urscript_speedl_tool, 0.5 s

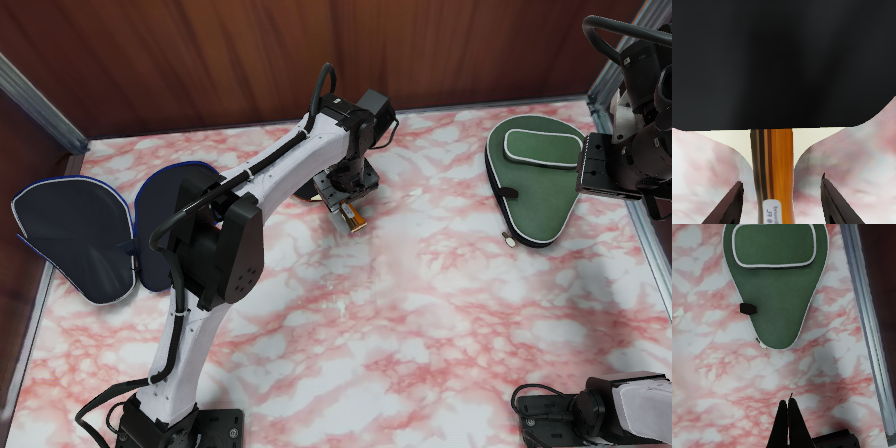R 303 498 291, 9 94 32, 97 -1 -24, 0. L -43 694 390, -7 100 7, 86 2 51, 52. Camera 729, -8 89 44, 100 9 0

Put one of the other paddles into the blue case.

speedl(in_tool([0.000, 0.000, 0.000, 0.00, 0.00, 0.00]), a=5) # right
rq_move(255) # right
speedl(in_tool([0.000, -0.001, 0.001, 0.00, 0.00, 0.00]), a=5) # left
rq_move(255) # left
